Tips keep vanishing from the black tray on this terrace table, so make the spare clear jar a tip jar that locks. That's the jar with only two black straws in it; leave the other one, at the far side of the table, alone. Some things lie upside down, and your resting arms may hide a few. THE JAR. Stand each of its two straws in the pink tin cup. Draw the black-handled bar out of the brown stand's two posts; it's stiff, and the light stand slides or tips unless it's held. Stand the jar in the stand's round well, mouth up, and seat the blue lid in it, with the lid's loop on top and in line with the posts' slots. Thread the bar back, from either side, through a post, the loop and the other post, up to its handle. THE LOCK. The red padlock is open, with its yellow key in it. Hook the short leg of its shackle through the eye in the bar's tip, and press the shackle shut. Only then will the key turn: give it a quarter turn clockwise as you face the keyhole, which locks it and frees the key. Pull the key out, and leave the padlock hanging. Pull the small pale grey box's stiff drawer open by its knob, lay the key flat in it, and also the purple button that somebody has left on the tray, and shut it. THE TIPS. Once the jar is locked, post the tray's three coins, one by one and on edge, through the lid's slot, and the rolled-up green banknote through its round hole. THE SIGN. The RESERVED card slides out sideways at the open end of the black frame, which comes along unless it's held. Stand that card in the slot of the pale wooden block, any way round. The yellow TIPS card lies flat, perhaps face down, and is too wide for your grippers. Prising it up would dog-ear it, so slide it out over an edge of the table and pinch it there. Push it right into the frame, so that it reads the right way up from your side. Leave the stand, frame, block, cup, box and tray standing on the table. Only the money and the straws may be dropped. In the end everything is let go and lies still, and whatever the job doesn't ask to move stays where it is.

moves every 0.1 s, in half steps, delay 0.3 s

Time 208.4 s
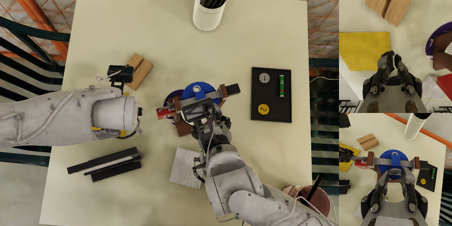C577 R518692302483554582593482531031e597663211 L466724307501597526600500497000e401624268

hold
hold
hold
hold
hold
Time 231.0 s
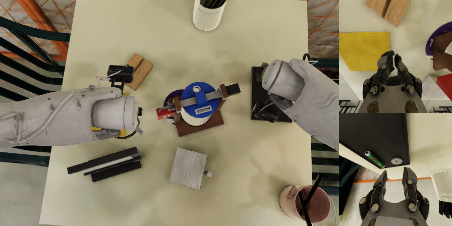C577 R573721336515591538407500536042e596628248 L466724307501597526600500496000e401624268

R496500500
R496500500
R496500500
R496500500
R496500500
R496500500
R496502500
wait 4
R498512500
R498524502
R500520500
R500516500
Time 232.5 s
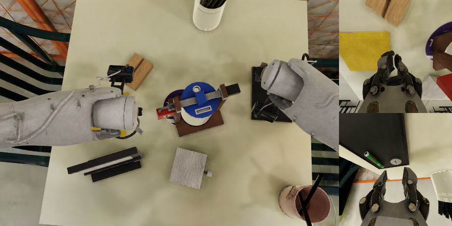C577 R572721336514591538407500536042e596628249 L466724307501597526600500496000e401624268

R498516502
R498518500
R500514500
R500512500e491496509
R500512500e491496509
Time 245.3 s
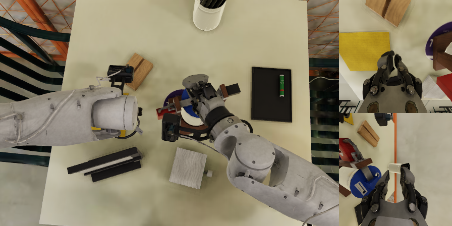C577 R508676315453540579499411545029e604650223 L466724307501597526600500496000e401624268

hold
hold
hold
R503498508503490488500
R506500515505478475500
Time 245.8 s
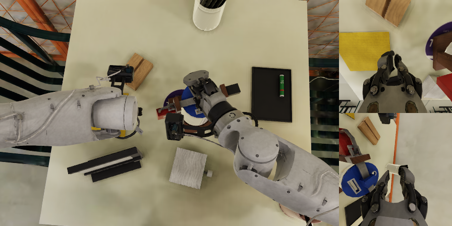C577 R508676317451541577492410543029e605647225 L466724307501597526600500496000e401624268

R515500522505476471500
R517502522503478471500
R519502522503478471500
R521502522501478470500
R525504523498478468500
R523504526499480470500
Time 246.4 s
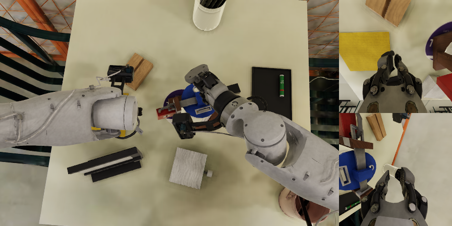C577 R510677320447551568465414537029e606642228 L466724307501597526600500496000e401624268

R527504527499482470500
R529506525496482468500
R535506528496482466500
R540508530494484466500
R554510530494486466500
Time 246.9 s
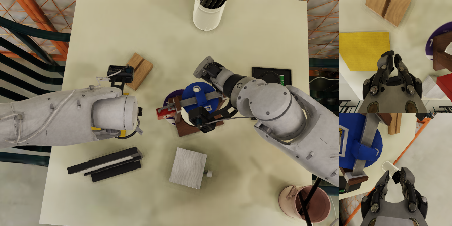C577 R517680325452567556436429529029e605634235 L466724307501597526600500496000e401624268

R560512531494488464500
R565516527494490468500e491446525
R563518523495492472500e492450519
R565518521495494474500
R560522515498494480500
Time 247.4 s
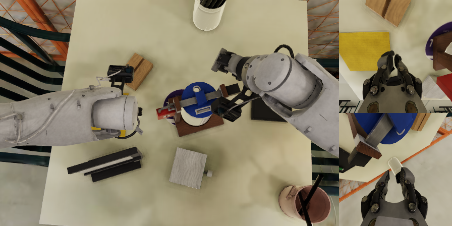C577 R530684331468583546414454523029e603624242 L466724307501597526600500496000e401624268

R561528509498494482500
R567534504498494482500
R545518505499496488500
R542522499499498490500
R548532496501496488500
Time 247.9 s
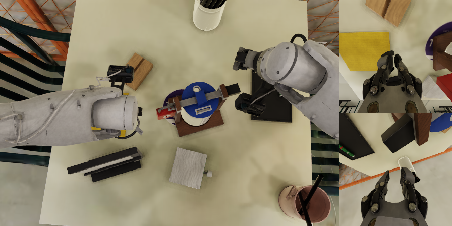C577 R546691334482589541406472518029e602617245 L466724307501597526600500496000e401624268

R561546491498496486500
R539530491497498492500
R539532489499498492500
R545538489501494490500
R558550481499496488500
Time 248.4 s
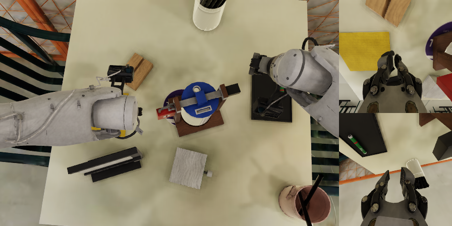C577 R558698334490591540403482515029e604617243 L466724307501597526600500496000e401624268

R537532488499498492500
R535532486499498494500e504494496
R543540485501496492500e506494495
R556544481499496490500
R537528488499498494500
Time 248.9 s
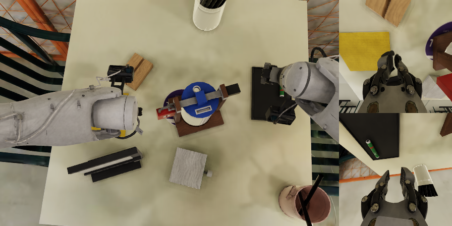C577 R568706331495592540401490512029e606618241 L466724307501597526600500496000e401624268

R529524489499498494500
R527524489499498494500
R529526487500498496500
R521520490502498496500e500490502
R517516492e497486506
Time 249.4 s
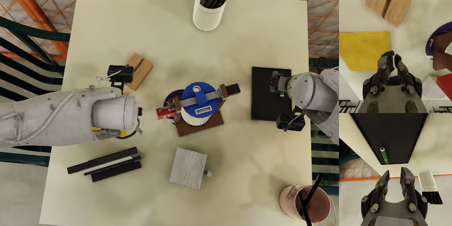C577 R578714328499592540400496508029e607618239 L466724307501597526600500496000e401624268

R512510497
R508508499500498498500
R510508497
R507510495500498498500
R509510495
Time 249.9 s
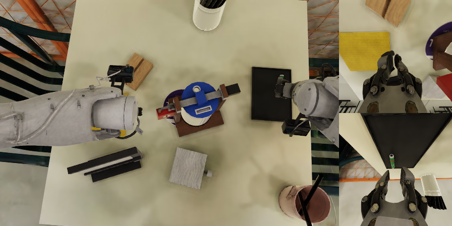C577 R583719326501591541400498507029e607617239 L466724307501597526600500496000e401624268

R507508495
R504504498e495490507
Re495488509
R500498504
R498498504
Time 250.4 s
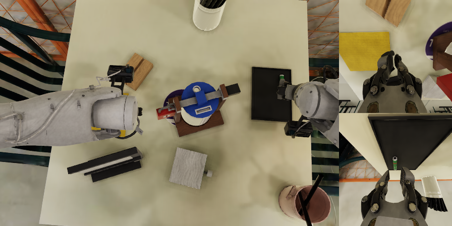C577 R585721325502591540400499507029e607617239 L466724307501597526600500496000e401624268

hold
R496498500
R496498500
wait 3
R498512502
R496524502500500498500
R498522498
R498520498
